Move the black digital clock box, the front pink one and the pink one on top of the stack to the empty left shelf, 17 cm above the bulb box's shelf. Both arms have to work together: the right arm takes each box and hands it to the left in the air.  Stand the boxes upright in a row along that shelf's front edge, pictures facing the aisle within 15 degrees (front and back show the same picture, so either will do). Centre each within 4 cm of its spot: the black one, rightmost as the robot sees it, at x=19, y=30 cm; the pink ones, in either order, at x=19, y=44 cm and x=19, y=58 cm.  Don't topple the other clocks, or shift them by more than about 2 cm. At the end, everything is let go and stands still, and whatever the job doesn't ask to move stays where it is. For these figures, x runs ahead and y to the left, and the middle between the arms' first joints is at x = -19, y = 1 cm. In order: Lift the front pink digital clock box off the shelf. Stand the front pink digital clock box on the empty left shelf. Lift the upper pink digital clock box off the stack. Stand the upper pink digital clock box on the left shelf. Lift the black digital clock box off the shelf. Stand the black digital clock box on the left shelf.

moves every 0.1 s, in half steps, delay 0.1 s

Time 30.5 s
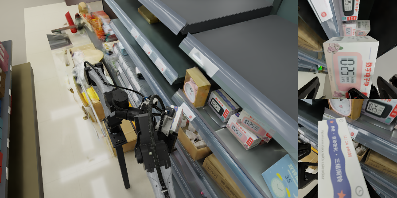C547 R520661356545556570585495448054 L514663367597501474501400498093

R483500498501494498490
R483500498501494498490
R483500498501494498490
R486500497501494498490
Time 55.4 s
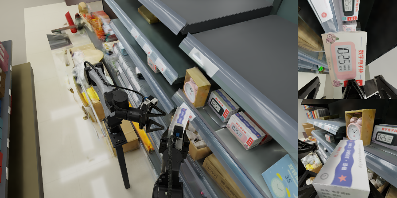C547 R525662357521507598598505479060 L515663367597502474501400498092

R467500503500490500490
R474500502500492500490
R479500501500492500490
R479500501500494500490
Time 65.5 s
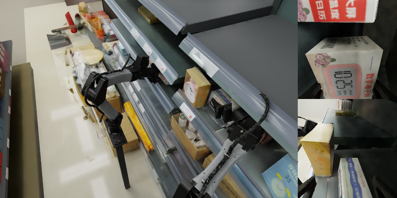C547 R574645384480518596597487523092 L522695482582540541536408517074

L498512499
L498512499
L496510498
L496510498
L496510498
L496510498
L496510498
L498510499
L498510499
L498510499
L498510499
L498510499
L498508499
R506490501505508489500 L498508499496500503520
R510482503510516480500 L498508499496500503520
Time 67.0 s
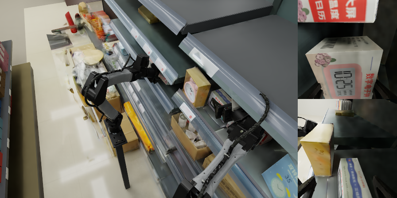C547 R574644384480518596596486523092 L522695482582540541537409517076

R506484501512520477500 L498506499497500501516
R501484494512520477500 L500494500
R488476489514520478500 L498486499
R484474487514520478500 L498480499
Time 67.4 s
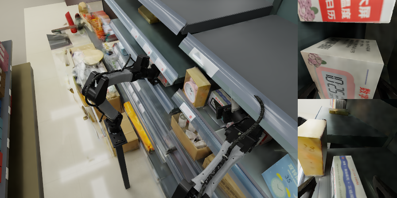C547 R577647385489517598597480514092 L522697482581542541538409519092

R487480486512524481500 L489478495
R491484487510526485500 L480478490
R493488483508534488500 L467478481
R495492479505540494500 L457480478
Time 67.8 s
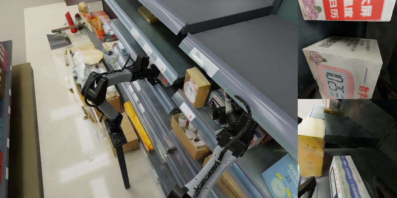C547 R575647384500514599596472504092 L521697481580544540539410520092

R490490475505544498500 L447476473506502496500
R488486471504546500500 L444472469506504496500
R489486469504548505500 L443464466506506496500
R490490466504550509500 L444456465509508496500
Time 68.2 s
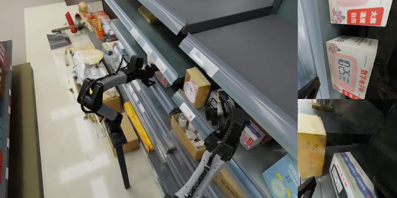C547 R571648382517514598595471488092 L511697478579546542539411524092

R496496464505550512500 L454446467512510495500
R499502463504552513500 L462442469513512493500
R499504462505552516500 L481448477513512493500
R499506462506552519500 L497450485513512491500
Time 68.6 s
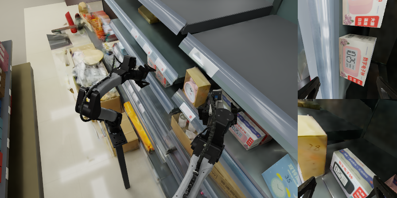C547 R568648379535515592592475469092 L502696474578547541540412526092

R500512460506552519500 L506446492518510491500
R501516458506552519500 L508442497521508490500
R501524462505550521500 L508438502521508490500
R502526465505548521500 L508438502522508489500
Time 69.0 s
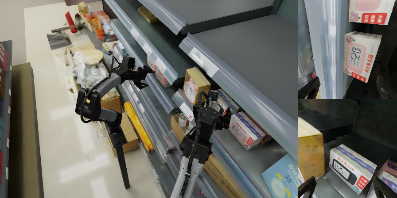C547 R565649377552516584585483450092 L502697472578549539541413528092

R507530468505548521500 L508444502521506490500
R510536471506548519500 L504462502515504492500
R514544480505544521500 L503478504509502496500
R516552490502540519500 L502490505
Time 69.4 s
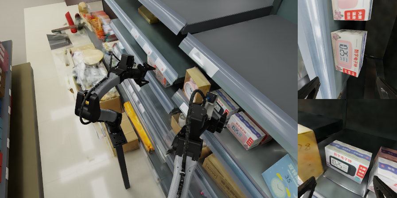C547 R564652375567518572574493433092 L502690472581542540538409519092

R515548492499532515500 L502496505
R513540493499526511500 L500500504
R511526492503522508500 L501502503
R510520494504520506500 L499504502
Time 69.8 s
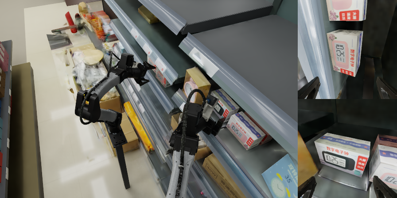C547 R566658375573523564566496425092 L503689472582541540537409518092

R508520497502516505500 L499504502
R506518501500512504500
R504514502500510504500
R503512504498510504500
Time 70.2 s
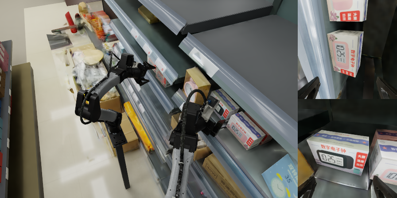C547 R567661376576525560562498422092 L503689472582542540537409518092

R500506500499508502500
R499500497500506500500
R499496493
R499496493
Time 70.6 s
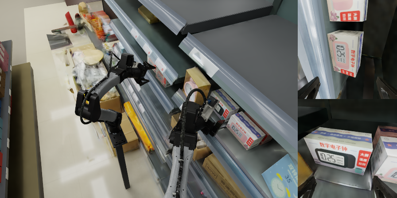C547 R568662377577526558561498421092 L503689472582542540537409518092

R499496493
R499496493
R498496495
R498496495
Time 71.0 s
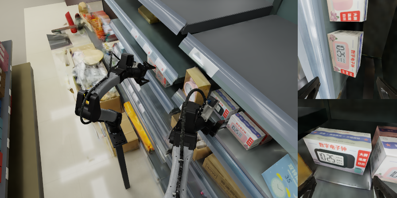C547 R568662377578526558560498420092 L503689472582542540537409518092

R500496496
R500496496
R501496498
R501496498
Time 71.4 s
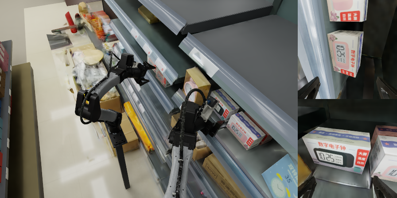C547 R567662377578526557559498419092 L503689472582542540537409518092

R500494500
R500494500
R500496500
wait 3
R508500506
R518500514
R526500520
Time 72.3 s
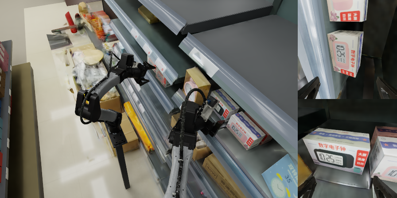C547 R568662377578526557559498419092 L503689472582542540537409518092

R531506527
R532514530
R527514530
R522510527
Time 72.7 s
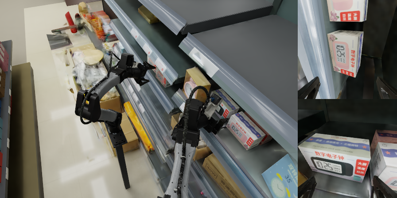C547 R571661379579526556558500419092 L503689472582542540537409518092

R519506523
R513506522
R508508524
R500510522498498499496
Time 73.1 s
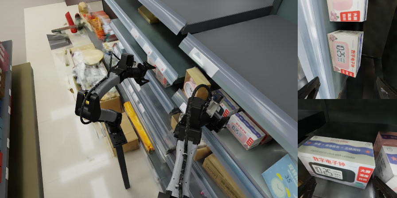C547 R573661381578526557559500419092 L503689472582542540537409518092

R494510520
R490508515498498499490
R486508513496498498493
R485508512498498499490
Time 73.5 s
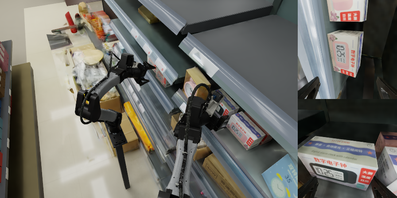C547 R573661382578526557558500419084 L503689472582542540537409518092

R482510513498498499493
R480510512498498499487
R478510513498498499491
R476510512497498501487
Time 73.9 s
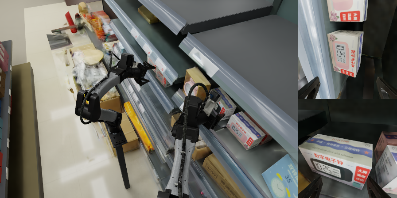C547 R570661382578525557559499419070 L503689472582542540537409518092

R478512513497500501491
R478512511497500501487
R480510512497500501491
R481512515497500501489
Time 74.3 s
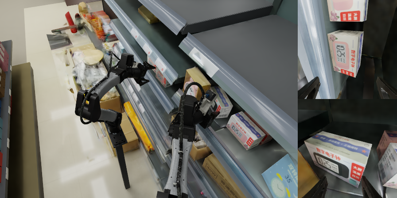C547 R567660383578525557559499419054 L503689472582542540537409518092

R484512514497500501493
R489514512497502501491
R491518513496502500494
R492518503
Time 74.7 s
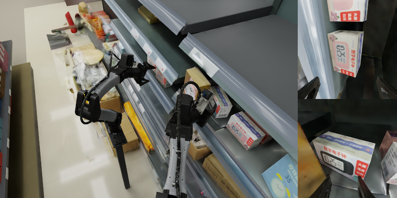C547 R564659384578524558559500420042 L503689472582542540537409518092

R489520490
R489514495497488501505
R488508501500476500505
R490498502504468497509
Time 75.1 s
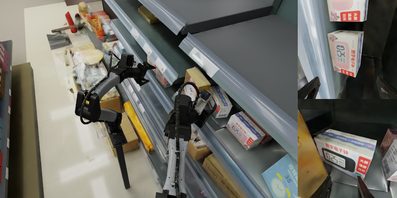C547 R562661384577525559561500421043 L503689472582542540537409518092

R495490502507464495506
R498490499508462493509
R497490501509458491507
R494490504510454489509
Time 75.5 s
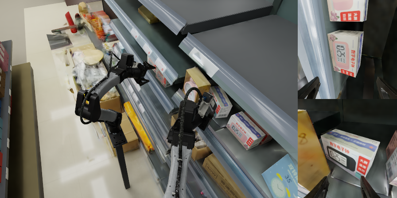C547 R562660383567523570572502430054 L503689472582542540537409518092

R492490503510454489506
R487490503511452488509
R486490502511452488507
R487492500511454488509
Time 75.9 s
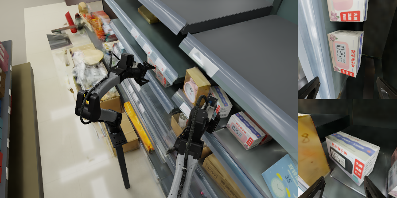C547 R564659381555518582583504444065 L503689472582542540537409518092

R490492497509456487506
R491496495509462487509
R491498495508466488507
R487500498505474489500
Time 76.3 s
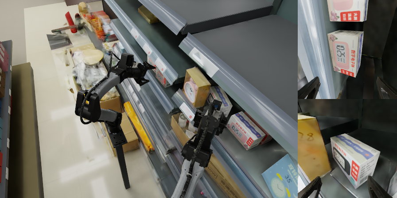C547 R565659379541513590591503458076 L503689472582542540537409518092

R492500498505482491500
R496502495502488492500
R504506493501492494500
R504508493501494494500
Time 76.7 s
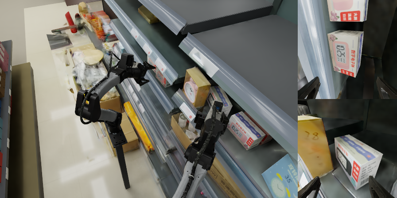C547 R565658379535511593594503465078 L503689472582542540537409518092

R501508494501494494500
R497508496500494496500
R497506496500496496500
R497504496501496494500
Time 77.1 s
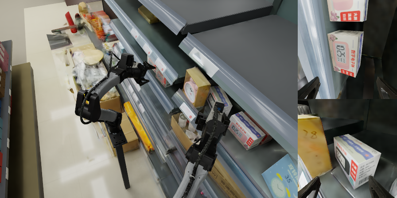C547 R566659379534511594594503466078 L503689472582542540537409518092

R497504496501498494500
R499502497
hold
hold
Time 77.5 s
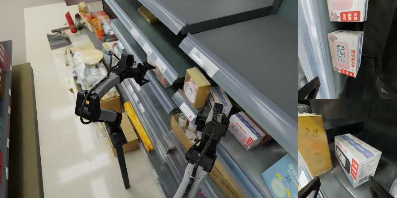C547 R566659378533510594594501467078 L503689472582542540537409518092

hold
hold
hold
hold
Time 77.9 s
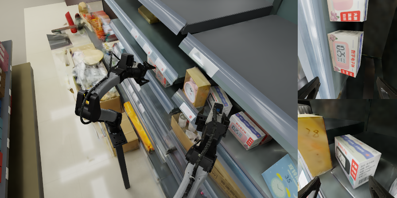C547 R566659378533509594594500467078 L503689472582542540537409518092

hold
R486494497494492495500
R472486493487484486500
R471466496488480480500
R478442500492478476500
R484438514495476475500
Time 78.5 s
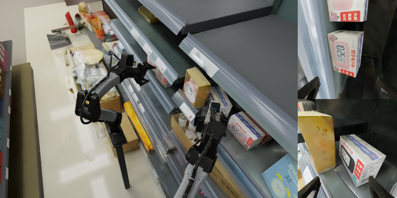C547 R563656378527510596596493473078 L503689472582542540537409518092

R489450526494474477500
R494476542491472482500
R500500552487472486500
R506512550487472491500
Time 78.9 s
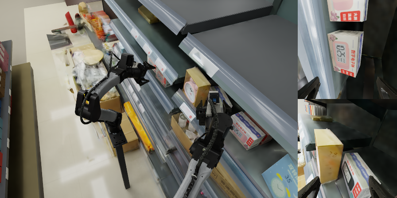C547 R562644380517505598597480484078 L503689472582542540537409518092

R509510547488470494500
R516512540487474498500
R523516534487476503500
R522522527487480509500
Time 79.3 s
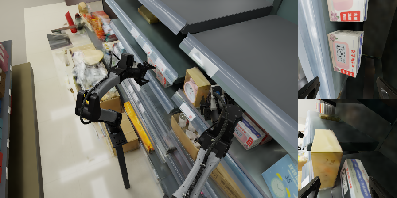C547 R564643386506508600597475496078 L503689472582542540537409518092

R521524524485482512500
R519524521484486514500
R518524518483488516500
R517528515482490518500
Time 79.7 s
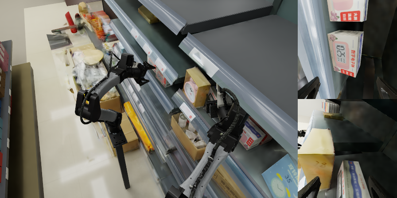C547 R568643389499511599597477504078 L503689472582542540537409518092

R518530514479492519500
R517536515478496520500
R516538513477498519500
R516544513476500521500
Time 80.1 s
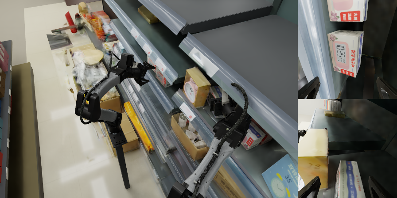C547 R571643390496516599598482507078 L503689472582542540537409518092

R518546509473500522500
R519552507473504522500
R519558507470504523500
R517562506468508522500
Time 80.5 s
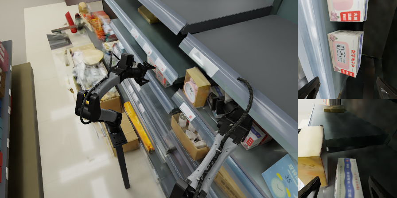C547 R573644391495523597599488508078 L503689472582542540537409518092

R520560506469510520500
R517562502469514518500
R514562503469514516500
R512554504473510513500
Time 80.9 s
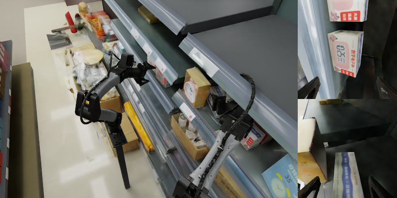C547 R575648391498533594600495504078 L503689472582542540537409518092

R509552505476510512500
R506554505474512511500
R504554506474512511500
R501548512477510511500
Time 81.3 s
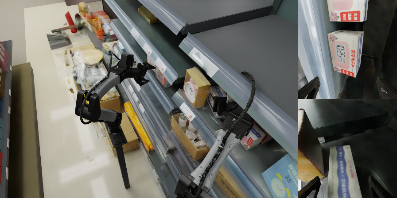C547 R577651390502540592600497499078 L503689472582542540537409518092

R498544513481508511500
R497542514484506510500
R498538513486504511500
R498534513488502510500
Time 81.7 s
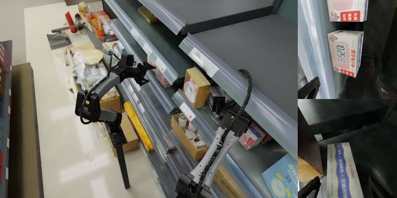C547 R577652390505545589600497496078 L503689472582542540537409518092

R499532511491502509500
R497532510491500509500
R497532510491500509500
R497530510491500509500
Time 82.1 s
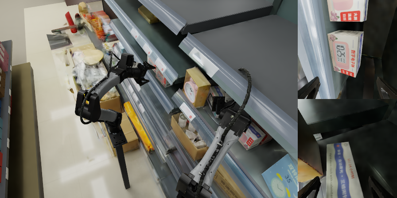C547 R577653391505546589600498495078 L503689472582542540537409518092

R498522508494500508500
R500522504494500508500
R499522502494500508500
R499520502495500506500
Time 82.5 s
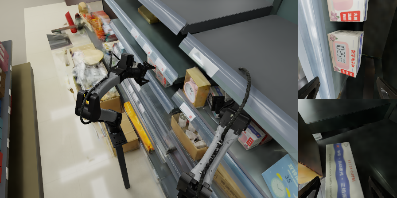C547 R577654392505546588600498495078 L503689472582542540537409518092

R499520502495500506500
R499520502495500506500
R497520501495500506500
R497518501495500506500
R500508500496500503494
R500498500500500500494
R498498504
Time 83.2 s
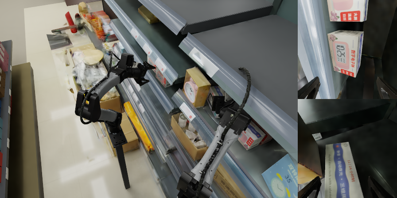C547 R577654392505547588600498495075 L503689472582542540537409518092

R497498505
R495500509499502502500
R496500512498504504500
R496504507498506504500
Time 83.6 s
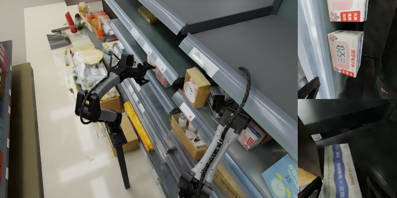C547 R577654393505547588600499495073 L503689472582542540537409518092

R497506505497506505500
R501504498499506502500
R508496493502506496500
R509492491504506493500
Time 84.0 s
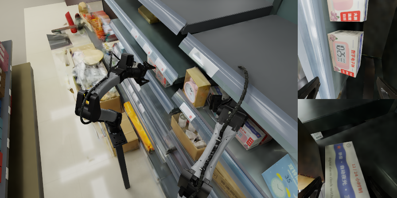C547 R575657395503550587600503494073 L503689472582542540537409518092

R509490487503504495500
R508490484502504496500
R508490484500504496500
R508488484500504496500
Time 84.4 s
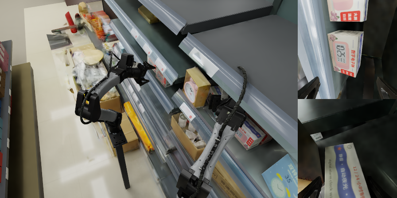C547 R575658396504549587600502494073 L503689472582542540537409518092

R508488484
R508488484
R508490484
R506488485
R506490485
R504488488
R504488493
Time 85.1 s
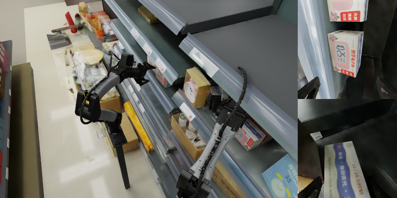C547 R575658395505550587600502493073 L503689472582542540537409518092

R501488498
R500488500
R500488500
R500488500
R500488500
R499488502
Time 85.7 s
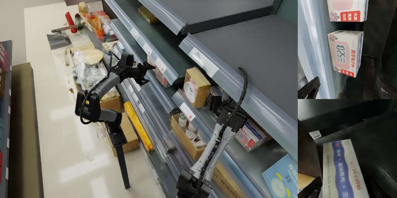C547 R576658394505550586600502492073 L503689472582542540537409518092

R499488502
R499490502
R499488502
R499490502
R499490502
R499490502
R499490502
R499490502
R499490502
R499490502504500497463
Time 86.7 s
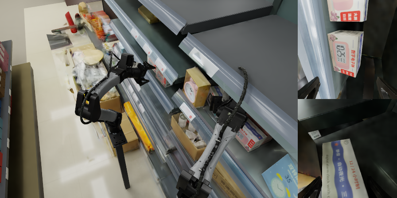C547 R576658394506550586600502492073 L503689472582542540537409518092

R499492502503500499463
R498492504503500499480
R495494504503498499484
R495494504503498499484
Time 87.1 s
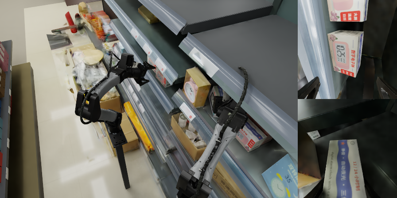C547 R577658394507550586600501491052 L503689472582542540537409518092

R495494504503498499484
R497482505506498496490
R497470505510498494490
R499464506513498491490
R500460509516498490490
R500462509514498489490
R499470506513498493490
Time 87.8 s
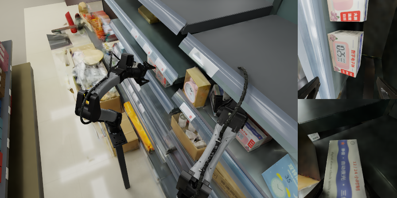C547 R577656394508548588600499491052 L503689472582542540537409518092

R497478505510498494490
R498482504507498495490
R496482503506498496490
R496482503506498496490
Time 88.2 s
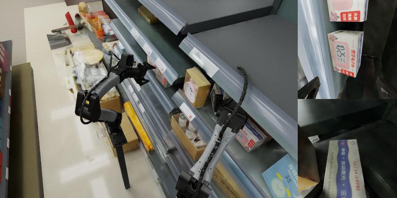C547 R577654395509546589600498491052 L503689472582542540537409518092

R496482503506498496490
R495486502
R496490500
R496496500
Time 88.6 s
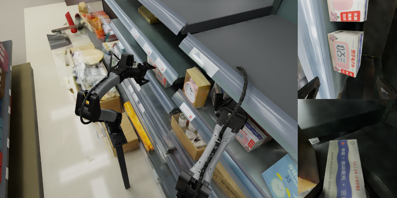C547 R577652395509543590600496491052 L503689472582542540537409518092

hold
R501510503
R502512501
R502510501
R502510501
R502508501
